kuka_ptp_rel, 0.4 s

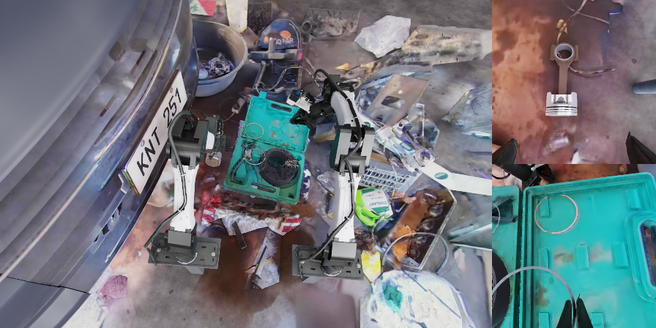R joints 1 144 130 -69 -44 -72, 511 -108 402, 9 70 -71, 97 -22 -9, 3. L joints -4 136 70 10 -2 -2, 500 207 229, 56 1 -83, 0 -100 -1, 91. Camera -186 33 1276, 49 3 -87, 8 -100 1

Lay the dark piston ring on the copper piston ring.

R: PTP_REL {A1 2.60, A2 -2.67, A3 -0.01, A4 -4.99, A5 1.28, A6 -3.17}
R: GRIP(0.0)
L: PTP_REL {A1 0.29, A2 -8.71, A3 -1.38, A4 -6.98, A5 1.73, A6 3.50}
L: GRIP(87.8)
